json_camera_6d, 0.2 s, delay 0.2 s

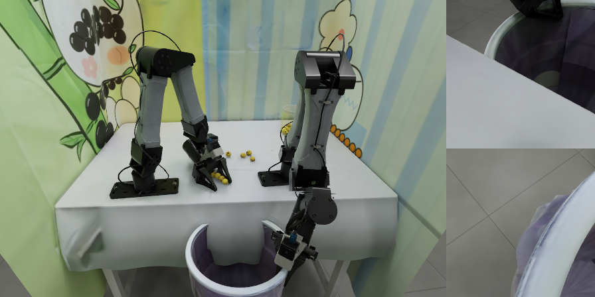R 131 290 512, -40 90 -17, -84 -30 45, 18. L -5 110 713, 59 65 -47, -78 31 -55, 57. Camera 457, 0 -87 -49
{"right": {"position": [0.131, 0.290, 0.512], "rotation": [-0.355, -0.321, -0.878, -0.843, -0.295, 0.449], "gripper": 0.018}, "left": {"position": [-0.005, 0.110, 0.713], "rotation": [0.213, -0.689, -0.692, -0.778, 0.310, -0.547], "gripper": 0.057}}

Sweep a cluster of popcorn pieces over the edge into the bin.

{"right": {"position": [0.130, 0.290, 0.512], "rotation": [-0.354, -0.321, -0.878, -0.842, -0.299, 0.448], "gripper": 0.000}, "left": {"position": [0.016, 0.138, 0.664], "rotation": [0.132, -0.667, -0.733, -0.930, 0.172, -0.324], "gripper": 0.056}}
